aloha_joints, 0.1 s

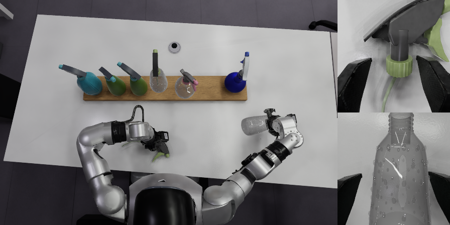R joints -35 -51 -38 54 88 61 -69, 275 -413 41, 25 -15 -96, -95 -23 -21, 72. L joints -72 39 -80 -18 -73 74 -16, 180 54 24, -19 -13 -97, -98 -9 20, 45. Camera 140 -20 859, 20 2 -98, 1 -100 -2
[-1.257, 0.684, -1.404, -0.319, -1.273, 1.290, -0.273, 0.58, -0.608, -0.888, -0.660, 0.948, 1.532, 1.069, -1.204, 0.92]

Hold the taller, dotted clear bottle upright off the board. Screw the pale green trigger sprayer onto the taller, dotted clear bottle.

[-1.256, 0.682, -1.426, -0.318, -1.288, 1.272, -0.264, 0.00, -0.638, -0.918, -0.583, 1.070, 1.439, 1.031, -1.046, 0.42]
